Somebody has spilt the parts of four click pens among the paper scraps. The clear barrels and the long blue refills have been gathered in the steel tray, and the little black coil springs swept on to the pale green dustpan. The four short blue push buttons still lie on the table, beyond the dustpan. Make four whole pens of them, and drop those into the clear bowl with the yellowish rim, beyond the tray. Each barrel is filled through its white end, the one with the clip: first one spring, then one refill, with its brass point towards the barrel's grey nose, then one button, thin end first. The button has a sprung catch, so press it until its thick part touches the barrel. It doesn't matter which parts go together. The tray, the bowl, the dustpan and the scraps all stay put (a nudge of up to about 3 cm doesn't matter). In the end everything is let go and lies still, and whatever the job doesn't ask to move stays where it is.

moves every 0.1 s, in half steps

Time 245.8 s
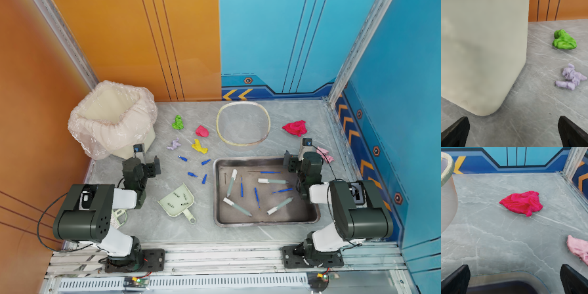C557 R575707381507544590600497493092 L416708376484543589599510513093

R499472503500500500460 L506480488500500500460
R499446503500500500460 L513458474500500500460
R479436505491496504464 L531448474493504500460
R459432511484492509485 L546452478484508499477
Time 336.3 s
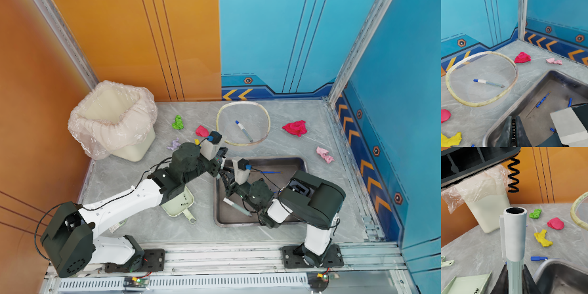C557 R495691354429502571568531567014 L502667359566533567571500429005

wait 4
L500506500
L501512497
L501514497
L501512497
L501510497
L501510497
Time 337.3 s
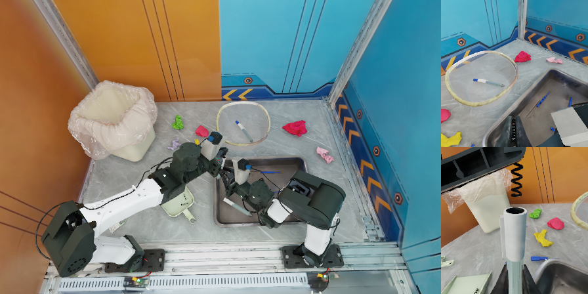C557 R495691354429502571568531567014 L502667360566534567571501429005

L499510496
L499510496
L499510496
hold
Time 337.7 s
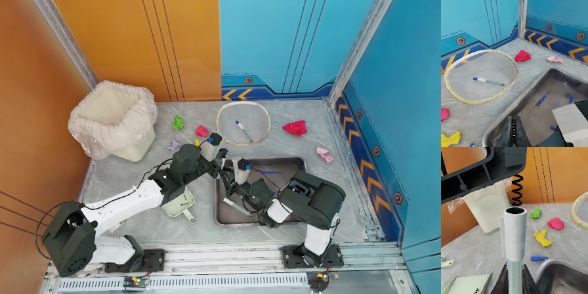C557 R495691354429502571568531567014 L501669359566533567571501429005

hold
hold
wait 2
L499504498
L498506497
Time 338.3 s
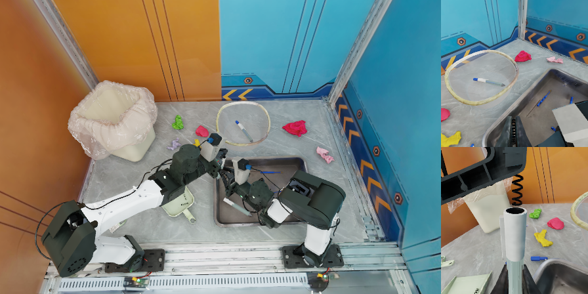C557 R495691354429502571568531567014 L501669359566533567571501430005

L498510497
L496508498
L496508498
L495512496
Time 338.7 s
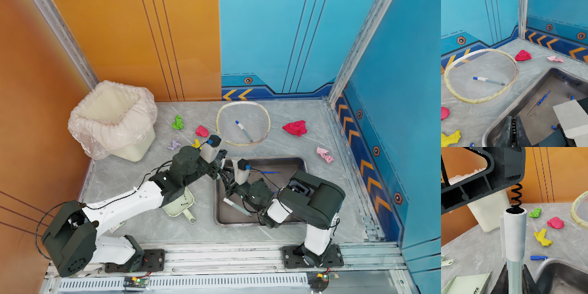C557 R495692354429503571568531567014 L501670359566533567571501430005

L495516493
L495518493
R502494499 L497514495
R502494499 L496510498
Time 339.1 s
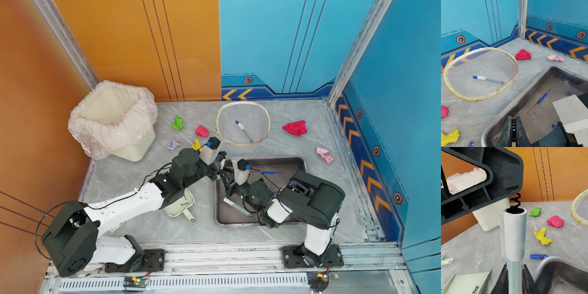C557 R495692354429503571568530567014 L501672358567532567571501430005

R502494499 L496506498
R502492499 L499504498
R502494499 L498504497
R503494501 L499504498
R503494501 L499504498
R503496501 L499504498
R502496499
hold
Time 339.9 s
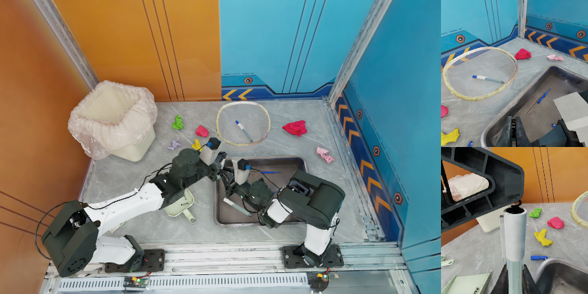C557 R495691354429502571568531567014 L501672358567533567571501429005

hold
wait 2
L499502498500500500524
L499502498500500500524
L499500498500498500518
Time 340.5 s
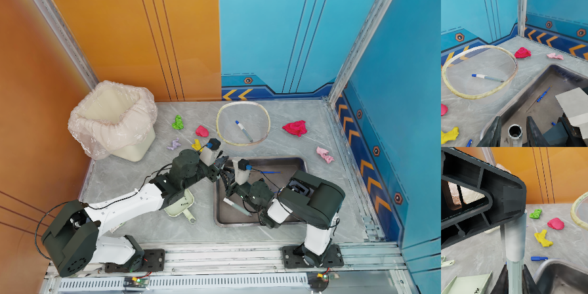C557 R495691354429501571568531567014 L500673358566533567571501429028

L500494500
L501494502
L499492503
L501492502
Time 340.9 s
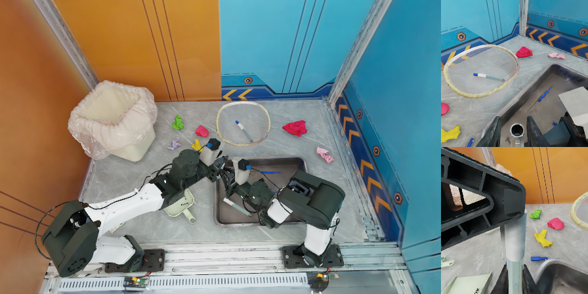C557 R495691354429501571568531567014 L500674358566534568572501430028

L501492502
R520502522499508498490 L497480495
R542502544499516498490 L490468490
R559502561499524498490 L485456486
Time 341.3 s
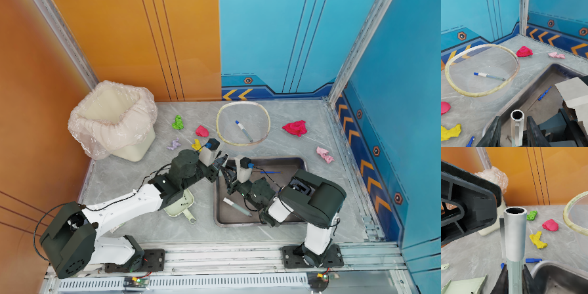C557 R499691358433501574571531563014 L499672357565534568572501430028

R550504551499520498490 L489458488
R551506545498518497490 L507468493498504501500
R555506547498518497490 L522480497495508506500
R567506556498522497490 L535482498492510510500
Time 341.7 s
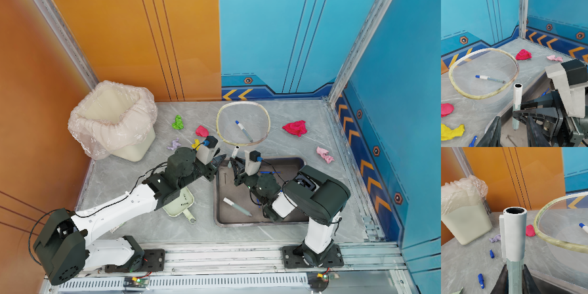C557 R508691366443501582578531554014 L499667356566534567571501430028

R551506543498518497490 L532492497492510510500
R552506537499516498490 L542516498490514517500
R558506538499518498490 L549532500488516521500
R573504547499522498490 L563536503487518523500
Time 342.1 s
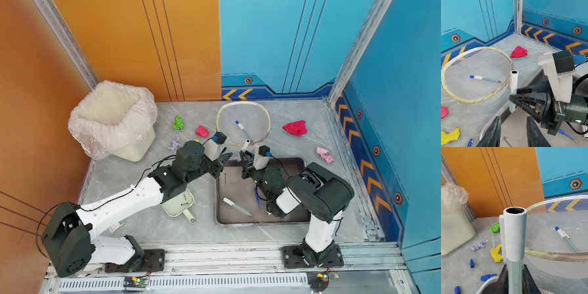C557 R518691373453501588584531545014 L505667357566541563568502427028

R557504536499516498490 L552530498491516518500
R556504532499516498490 L551530496491518518500
R560504531499518498490 L553532495491518518500
R574504537499522498490 L564534497489520520500
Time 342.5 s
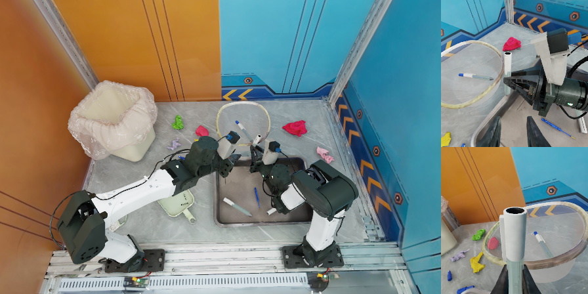C557 R530691380465501594589531533014 L514672358566550556563504422028

R559506530499516498490 L551532494491518516500
R561506526499516498490 L549538490491518518500
R566506525499518498490 L551542489491520518500
R578506529497522499490 L562544491489522520500
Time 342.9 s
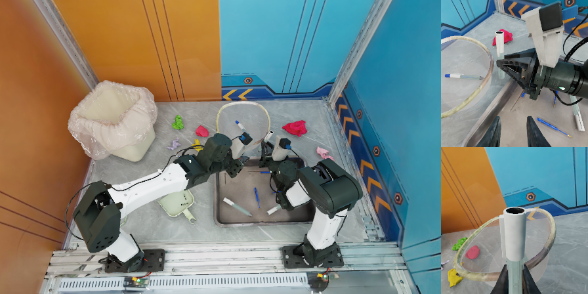C557 R540691384474501597592531524014 L520676358566556550558505419028

R561506521497516499490 L549540490490518517500
R561506519497516499490 L546544485491518518500
R569506518497518499490 L546548483491520518500
R582506521497522499490 L558552482489522520500
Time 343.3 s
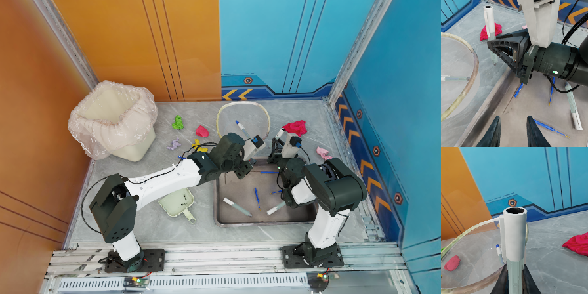C557 R552691387486501599594531513014 L527681357564563543552505415028

R563506515497516499490 L547548484490518517500
R563506510497516499490 L542552481488518518500
R569506508497518499490 L541554479489518520500
R584506510497522499490 L550558478489522520500
